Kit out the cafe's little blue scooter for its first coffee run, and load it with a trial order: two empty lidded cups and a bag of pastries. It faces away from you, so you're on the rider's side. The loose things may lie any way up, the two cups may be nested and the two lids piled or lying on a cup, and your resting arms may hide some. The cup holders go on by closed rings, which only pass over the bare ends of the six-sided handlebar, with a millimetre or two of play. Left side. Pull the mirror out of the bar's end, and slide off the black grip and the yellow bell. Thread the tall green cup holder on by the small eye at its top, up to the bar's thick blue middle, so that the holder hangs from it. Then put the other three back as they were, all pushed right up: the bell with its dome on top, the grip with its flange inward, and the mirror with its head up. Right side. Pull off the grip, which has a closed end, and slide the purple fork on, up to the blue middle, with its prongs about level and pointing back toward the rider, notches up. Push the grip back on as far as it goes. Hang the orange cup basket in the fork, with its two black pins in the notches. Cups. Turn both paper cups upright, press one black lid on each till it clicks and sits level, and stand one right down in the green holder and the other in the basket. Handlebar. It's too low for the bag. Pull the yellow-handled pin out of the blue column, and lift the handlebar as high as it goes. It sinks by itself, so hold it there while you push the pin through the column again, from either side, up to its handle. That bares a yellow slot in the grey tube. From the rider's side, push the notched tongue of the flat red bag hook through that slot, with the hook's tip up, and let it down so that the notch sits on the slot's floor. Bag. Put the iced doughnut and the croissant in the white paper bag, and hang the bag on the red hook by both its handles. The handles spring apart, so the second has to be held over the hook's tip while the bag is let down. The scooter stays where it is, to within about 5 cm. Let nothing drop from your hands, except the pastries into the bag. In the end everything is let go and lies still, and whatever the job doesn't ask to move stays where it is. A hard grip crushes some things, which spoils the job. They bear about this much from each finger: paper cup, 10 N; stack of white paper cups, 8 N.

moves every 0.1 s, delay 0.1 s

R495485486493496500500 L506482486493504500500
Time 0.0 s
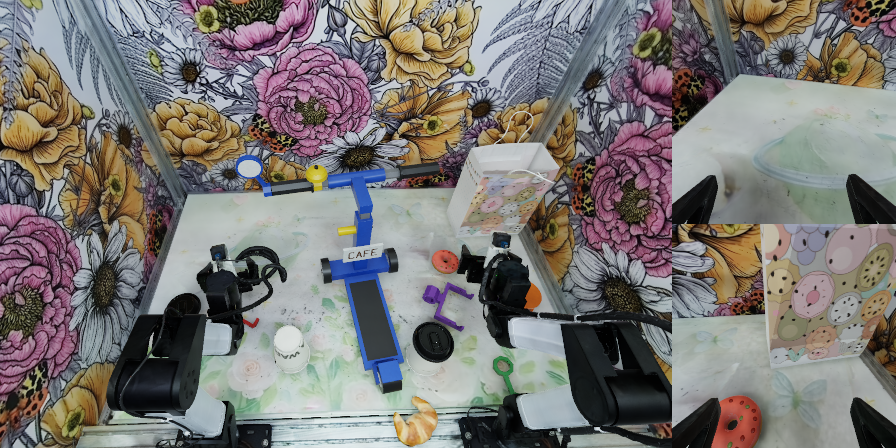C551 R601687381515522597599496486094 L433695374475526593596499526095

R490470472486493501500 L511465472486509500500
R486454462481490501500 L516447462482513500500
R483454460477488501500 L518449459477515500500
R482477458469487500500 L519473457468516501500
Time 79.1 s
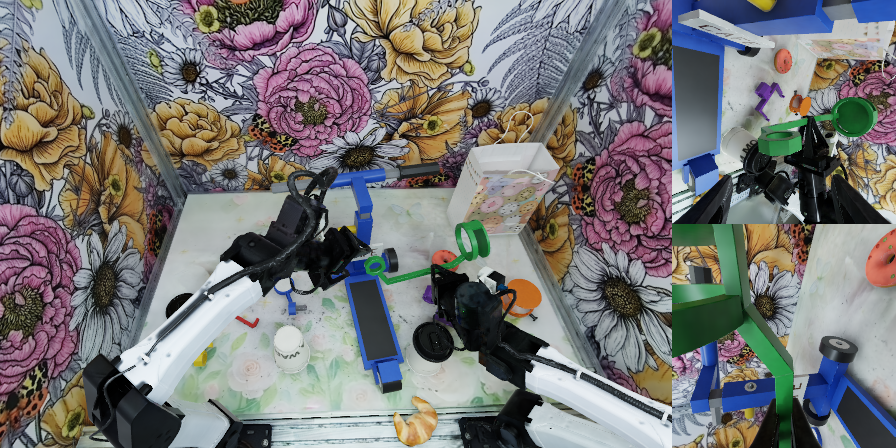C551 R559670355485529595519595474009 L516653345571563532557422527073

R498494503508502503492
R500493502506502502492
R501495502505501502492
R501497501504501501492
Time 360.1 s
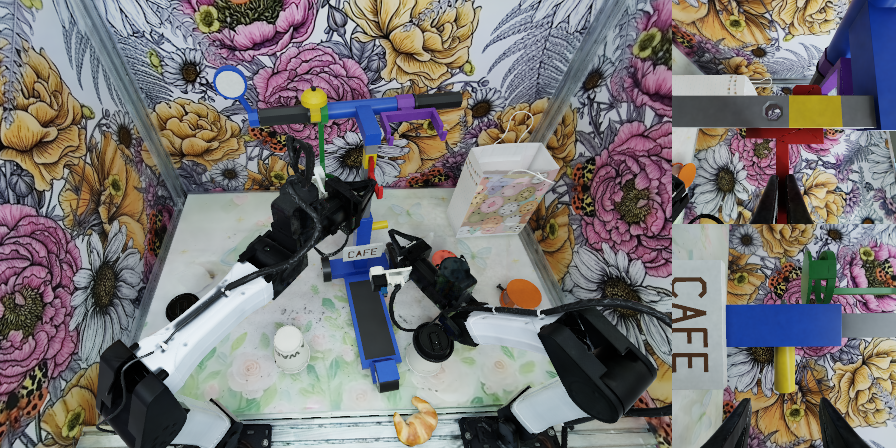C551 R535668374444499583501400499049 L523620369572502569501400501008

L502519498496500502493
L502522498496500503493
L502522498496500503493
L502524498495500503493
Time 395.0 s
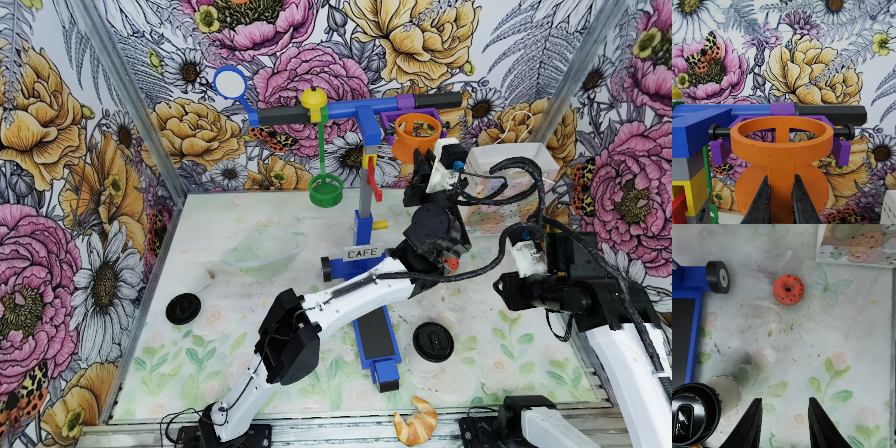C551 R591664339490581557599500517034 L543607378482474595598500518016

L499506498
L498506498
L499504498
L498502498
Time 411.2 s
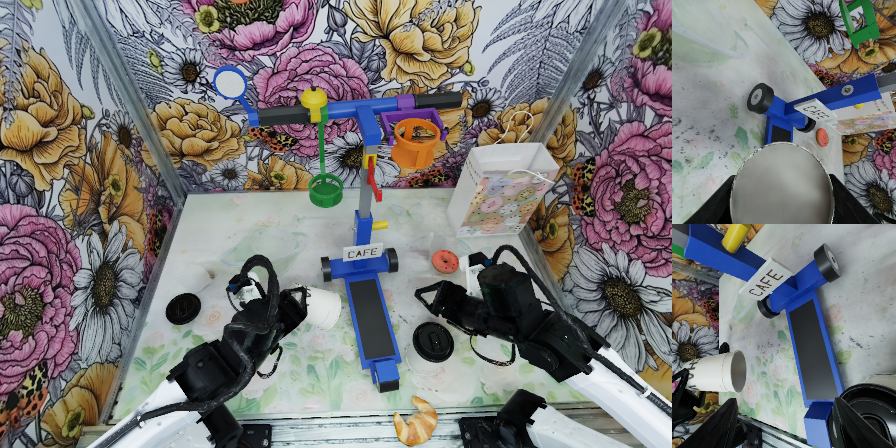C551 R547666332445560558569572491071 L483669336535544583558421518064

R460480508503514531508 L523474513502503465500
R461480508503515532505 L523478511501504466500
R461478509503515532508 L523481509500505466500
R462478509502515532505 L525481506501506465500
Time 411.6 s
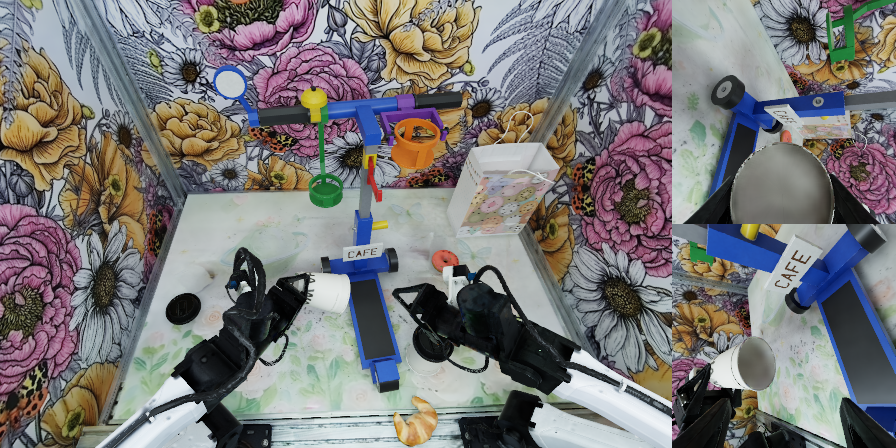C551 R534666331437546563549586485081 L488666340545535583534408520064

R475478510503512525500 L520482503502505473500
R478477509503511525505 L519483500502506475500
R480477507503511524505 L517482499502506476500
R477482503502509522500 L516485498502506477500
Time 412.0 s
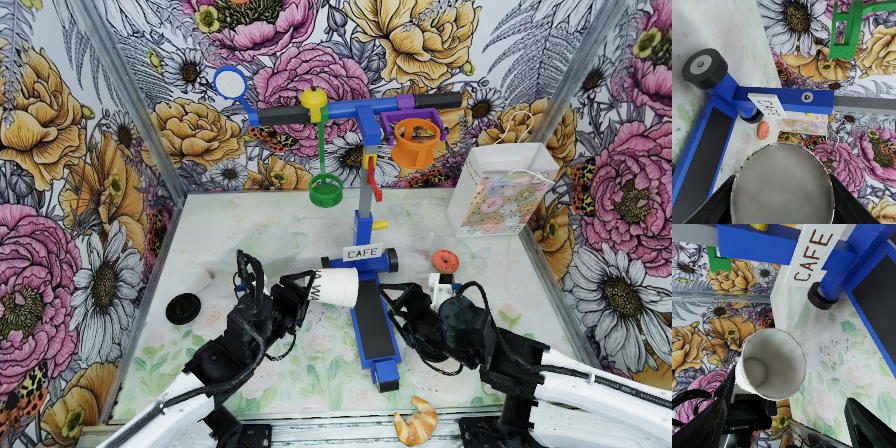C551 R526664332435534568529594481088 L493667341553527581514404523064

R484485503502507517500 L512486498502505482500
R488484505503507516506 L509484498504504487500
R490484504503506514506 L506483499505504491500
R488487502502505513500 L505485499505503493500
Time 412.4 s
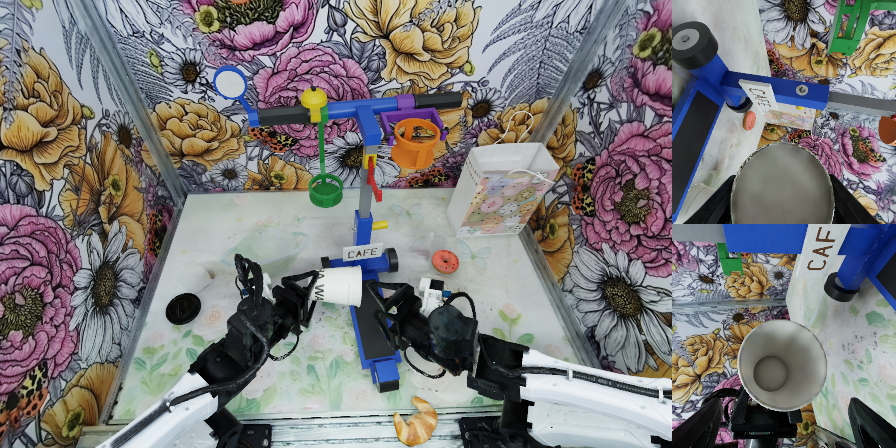C551 R521663332435526571517596480094 L495666341557522579504403524064

R489489501502504512500 L504488499504503495500
R490490501501504511500 L504490499504503495500
R491491500501504511500 L503491499503502496500
R491491500501504510500 L502494499502501498500
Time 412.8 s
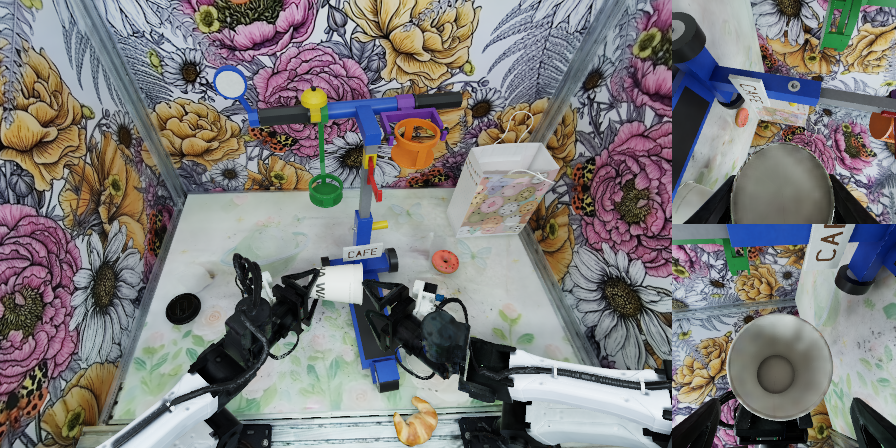C551 R518662332435522573509597479094 L496664341559518579501402521064

R493491500502503509500 L501495499
R496493501501502507500 L500497499
R499493500501502505500 L500498499
R499494500501501504500 L500498499
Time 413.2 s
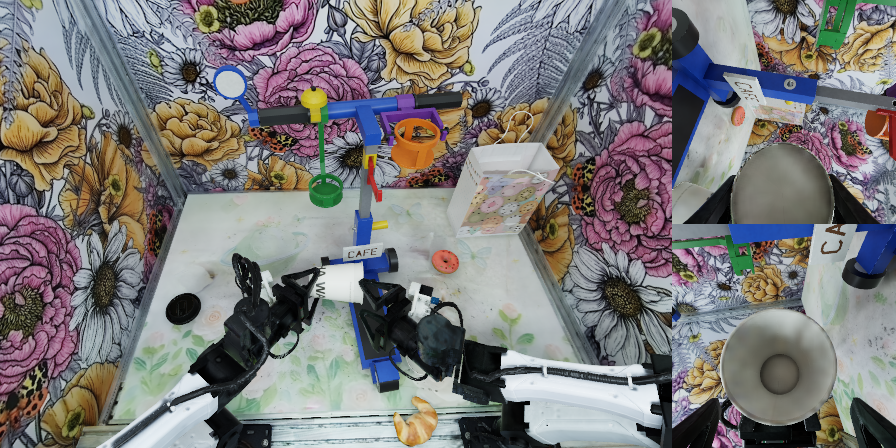C551 R516661332436518574503598479094 L496664341559516579500402521064

R499495500501501503500
R499495499
R499497499
hold
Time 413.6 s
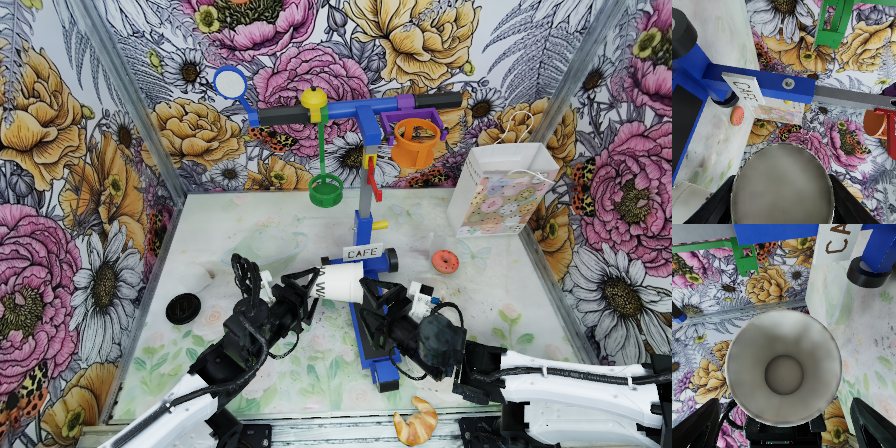C551 R516660332436516575501598480094 L496663340559516579500402520064

hold
hold
hold
hold
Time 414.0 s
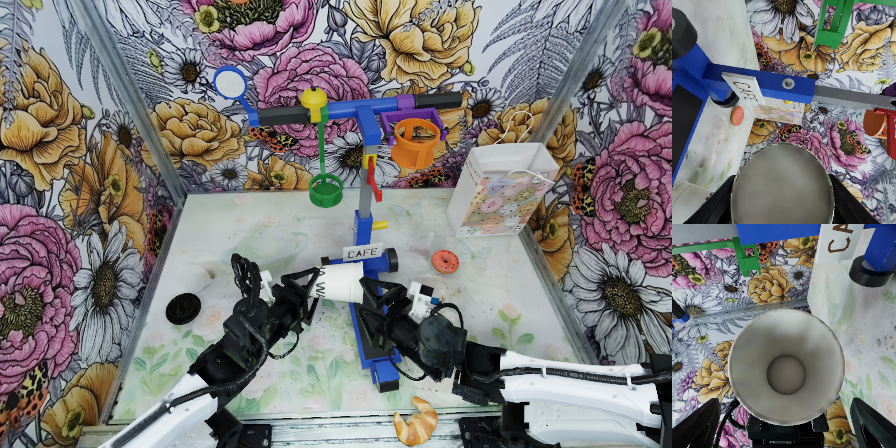C551 R516660332436516575500598480094 L496663340559516579500402520064

hold
R493502508500502499500
R488504515500504498500
R484502519500505498500 L501498501
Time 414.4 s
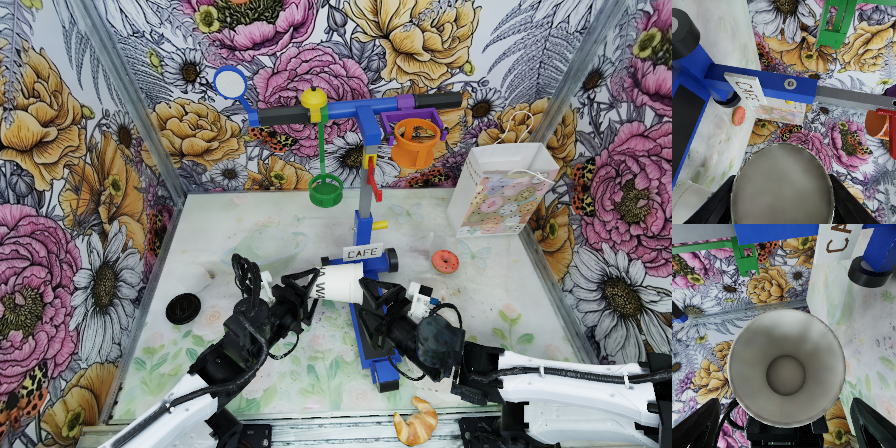C551 R514664333437519576504598479094 L495664340559517579500402521064

R488490518502505502500 L501498501
R491486517502503503500 L501495501
R493486516502503503500 L501495501
R493487515502502503500 L501495501
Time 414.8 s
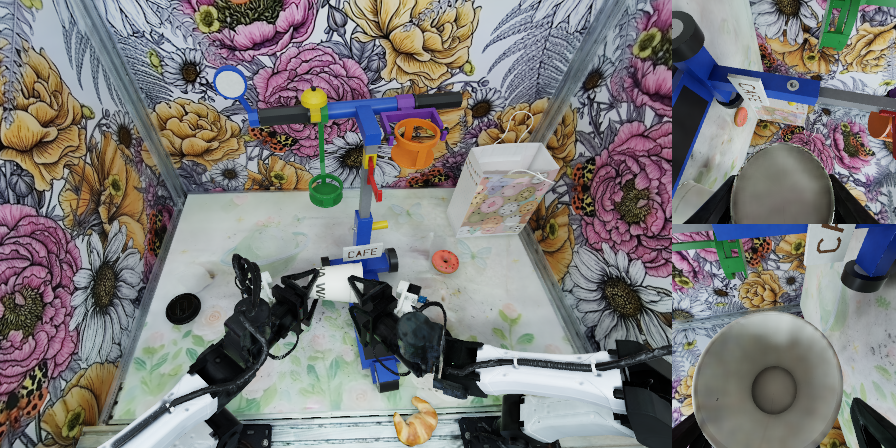C551 R511665337440519578504598479094 L495664340559518579501402522064

R492489513502501503500 L501495501
R493490512 L501497501
R492490512 L500497500
R491490511 L500497500
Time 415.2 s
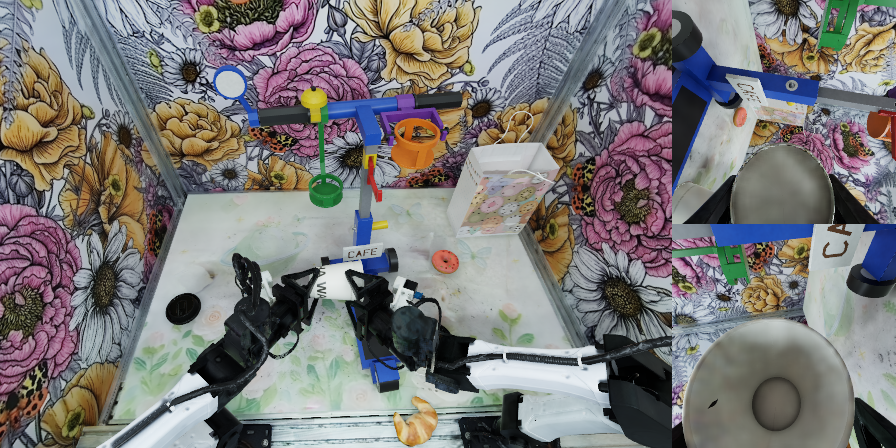C551 R509665340441518579502598479094 L495664341559518579501402521064

R492490509 L500497500
R494491506
R495491504
R496491503
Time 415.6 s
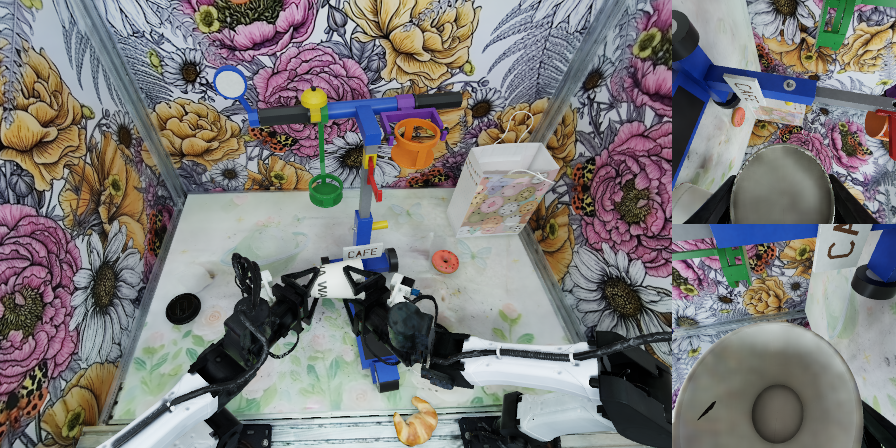C551 R509664341442517579501598479094 L495664341559517579500402521064

R496492503
R496492503
R497493503
R498496502 L500503499
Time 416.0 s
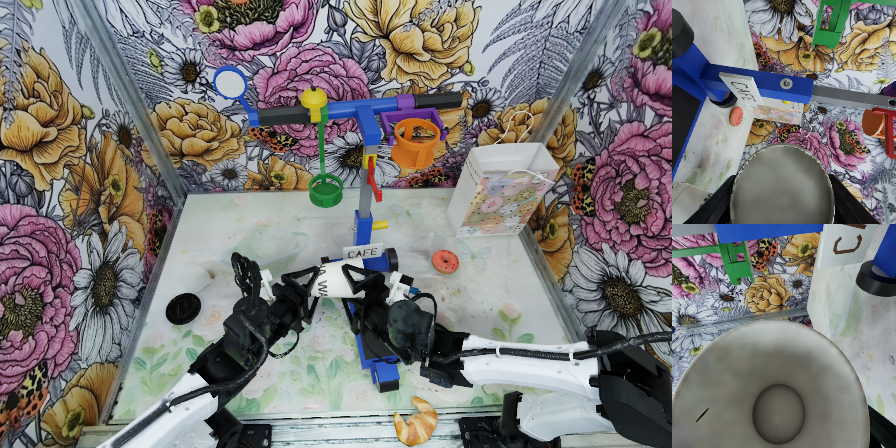C551 R507663342440516579500598480094 L496662341560515579499402519064

L499504499
L499505500
R501502500 L499505500
L499506500
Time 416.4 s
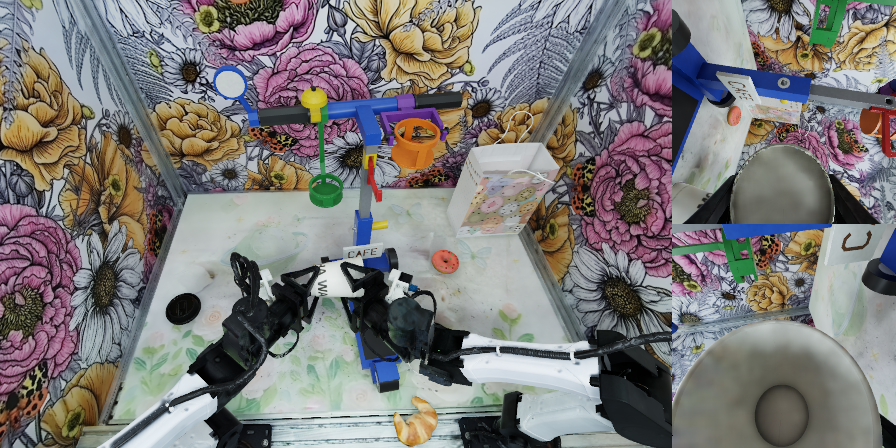C551 R507662342440516578501598480094 L496662341560515579499402519064

L499506500
L499505500
L500505500
L500505500
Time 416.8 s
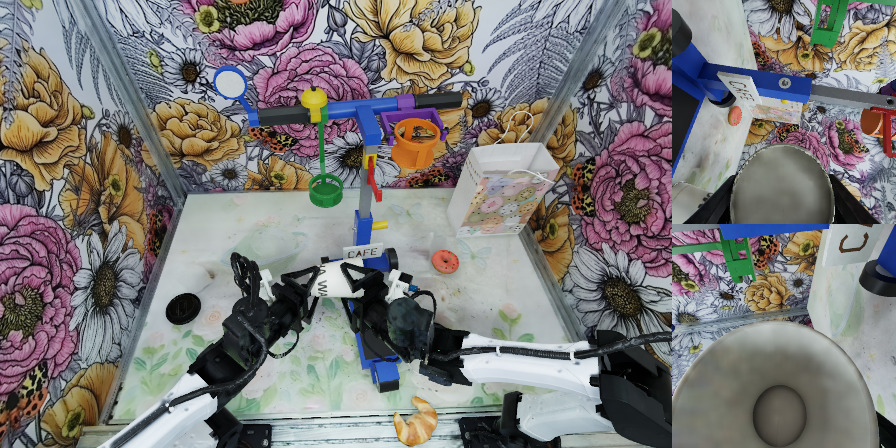C551 R507662342440517578501598480094 L496662341560515579499402520064

L500503500
L500503500
L500503500
L499502501
L500502500
L500502500
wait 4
R500499500500500500495
R500499500500500500495
R500499500500500500495
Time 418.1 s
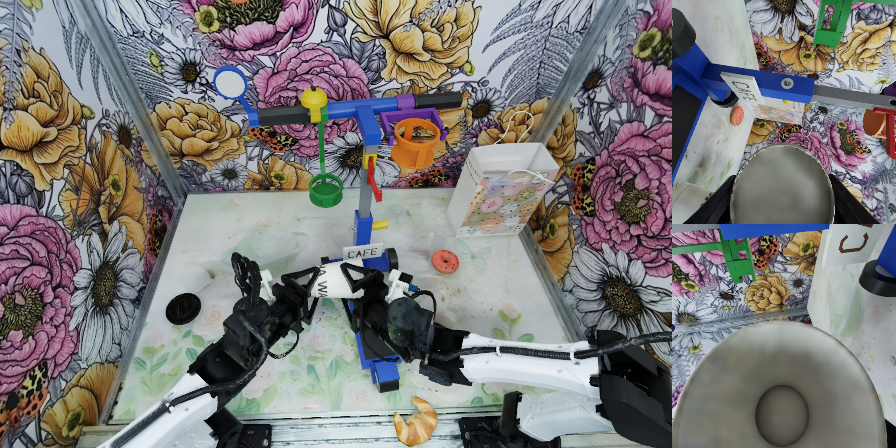C551 R507662342440517578501598480090 L496663341560516579500402520064

R500500500500500500495
R500499500500500500495
R500499500500500500495
R500499500500500500495
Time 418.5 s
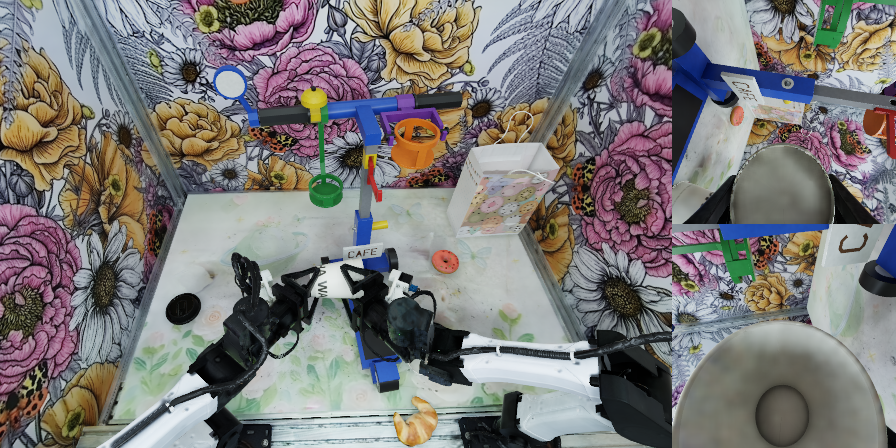C551 R507663342440517578502598480083 L496663341559516579500402520064

R500499500500500500495
R500499500500500500495
hold
hold
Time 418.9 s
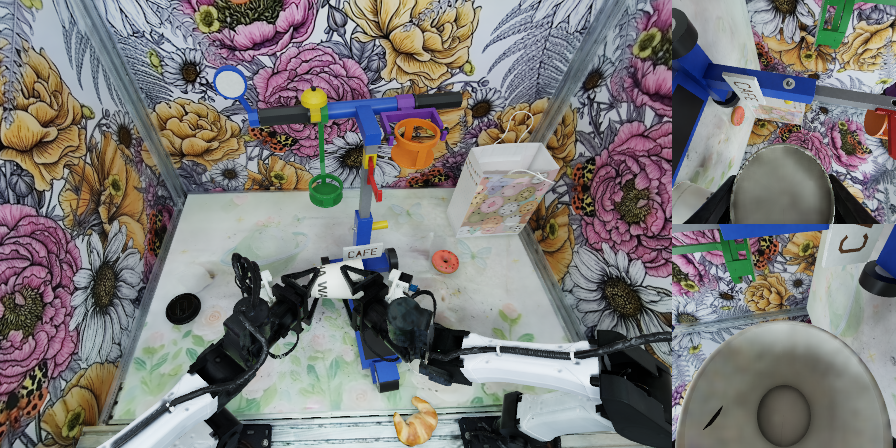C551 R507662342440517578502598480079 L496663341559517579500402521064

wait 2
R500500500500500500495
R500500500500500500495
R500499500500500500495
R500500500500500500509
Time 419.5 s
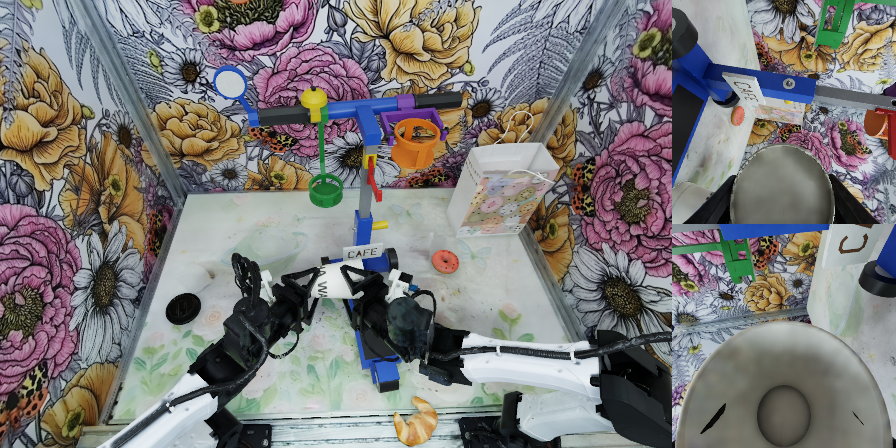C551 R507662342440517578502598480078 L496663341559517579500402521064

hold
hold
hold
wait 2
L500499500501500500518
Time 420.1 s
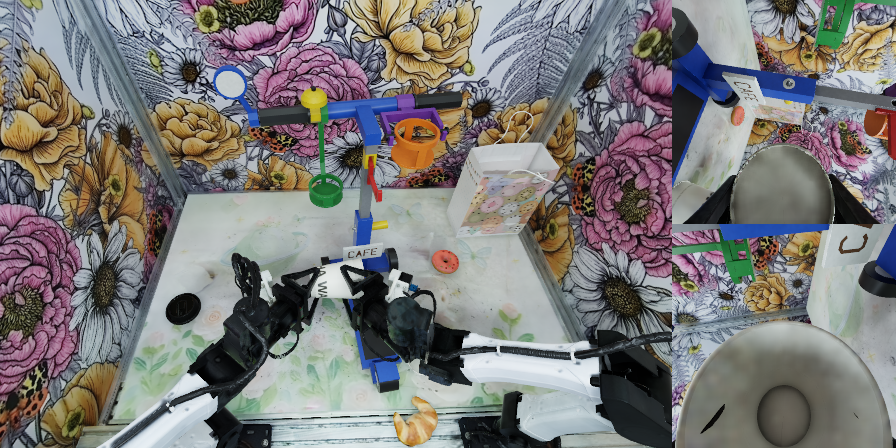C551 R507662342440517578502598480078 L496663341559517579500402521064

L500499500501500500518
L500499500501501500511
hold
hold
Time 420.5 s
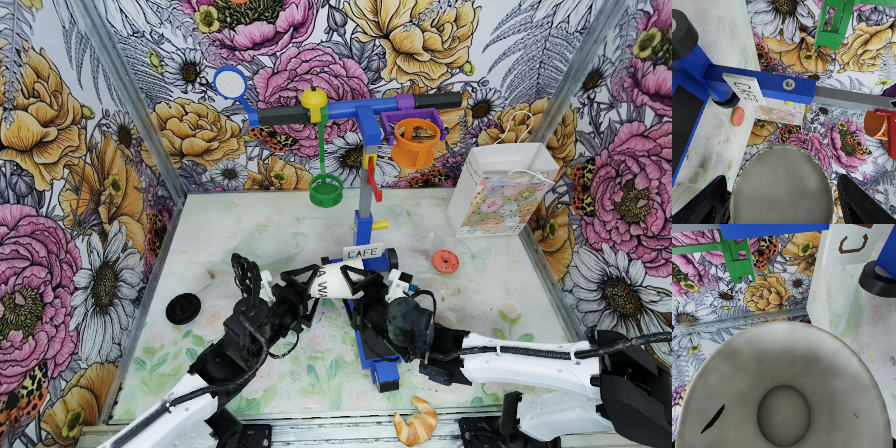C551 R507662342440517578502598480078 L495663341559516579500402521082

hold
L492498488
L482496476
L477496470
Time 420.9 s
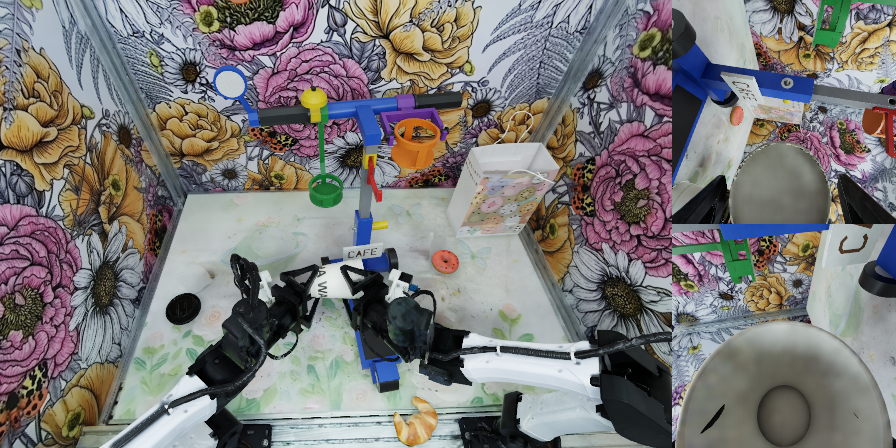C551 R507662342440517578502598480078 L494661338560513579498402518082

L472501472497501507500
L470511477494503515500
R497506500501499492500 L472518487493505524500
R494512500501497484500 L477512490495509527500
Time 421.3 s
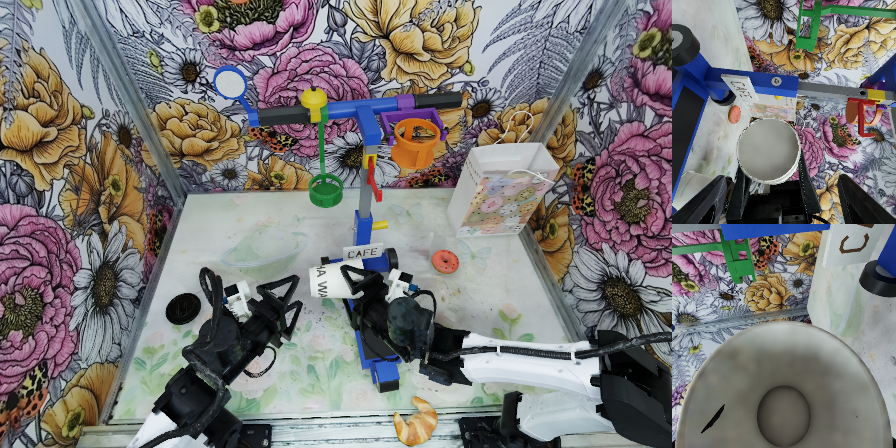C551 R507663342440517578502598480078 L483659331557516581505401516082

R490517501502496477500 L484510492495512529500
R488522501502495473500 L487512492495515529500
R487530501501495470500 L488511492495516529500
R489534500501495468500 L486510491496516529500
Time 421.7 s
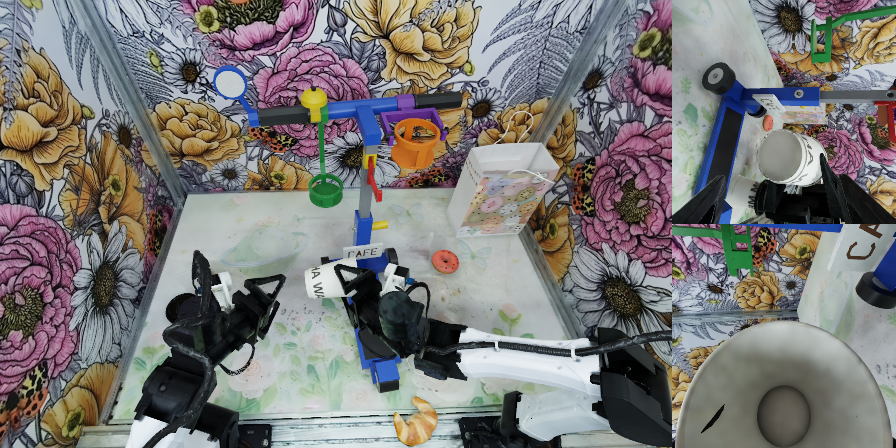C551 R505664343442526577522596484078 L475660333554535577533407519082

R490533499501495467500 L486507490498516529500
R490532498502495467500 L485506490498515528500
R491531498502495467500 L484506491498515528500
R492532499502496467500 L483506492498514528500
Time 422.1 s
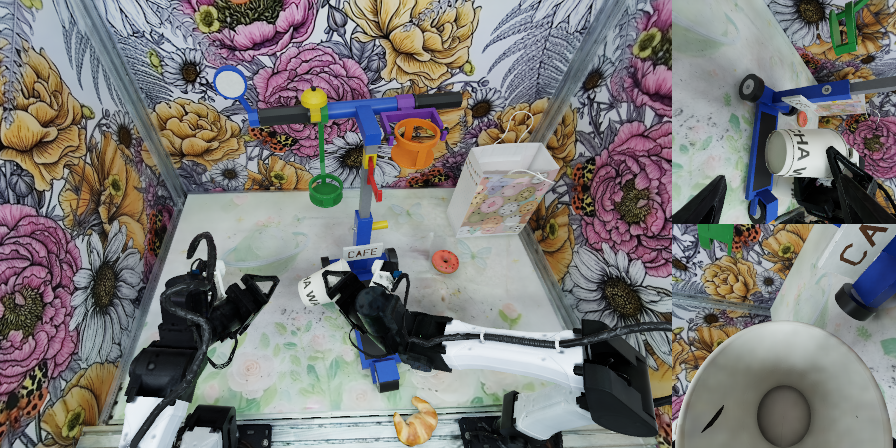C551 R500670344447539575548587488078 L469661333550551570559421516082

R494532499502496467500 L481505493498513528500
R494532499502496467500 L480505493498512528500
R495531499502496467500 L477504494499511529500
R496531499502496467500 L476504494499510530500
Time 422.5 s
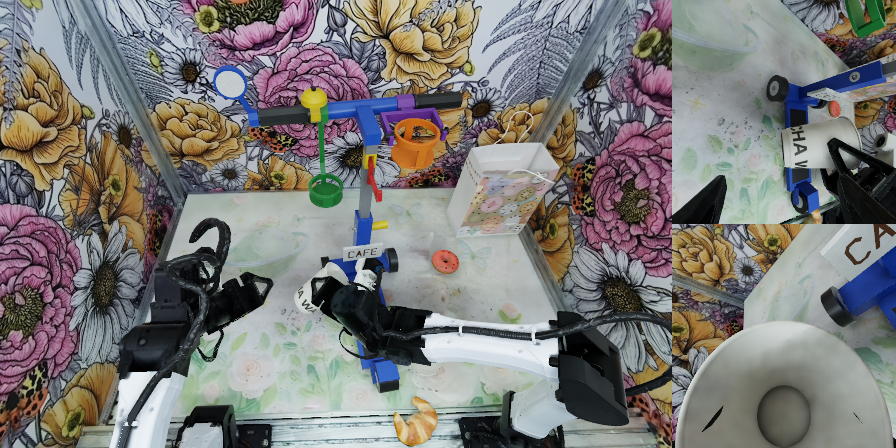C551 R497677344456550574570571493078 L463662333542564564579439509082

R497531499503497466500 L475504495499510530500
R498531499503497466500 L474503495498509530500
R499531499503497466500 L472503496498508530500
R500530499503497466500 L471502497498508530500
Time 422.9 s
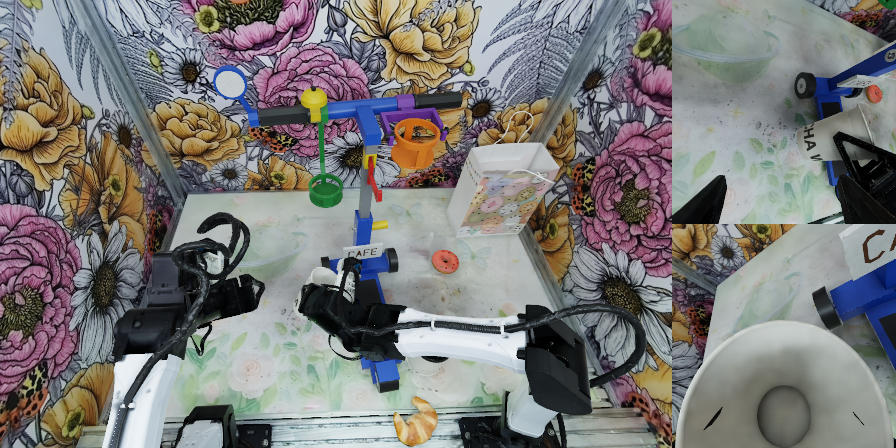C551 R493683344468559574587550499078 L456663334529574560593464500082

R501529499503497466500 L471502497498508529500
R501529499503497466500 L471501497498508529500
R502533499503497466500 L467492497503502525500
R503537499503497466500 L464483497507496521500
